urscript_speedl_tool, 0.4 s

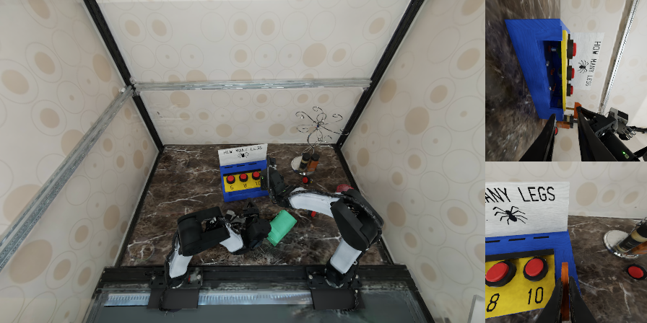R 121 743 543, -2 51 86, 100 -3 5, 9. L 24 779 419, -7 12 99, -3 -99 11, 30. Camera 883, -1 76 65, 100 1 0

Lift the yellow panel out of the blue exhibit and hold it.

speedl(in_tool([0.002, 0.002, 0.000, 0.27, 0.02, -0.19]), a=5) # right
rq_move(255) # right
speedl(in_tool([0.000, 0.000, 0.000, 0.00, 0.00, 0.00]), a=5) # left
rq_move(174) # left
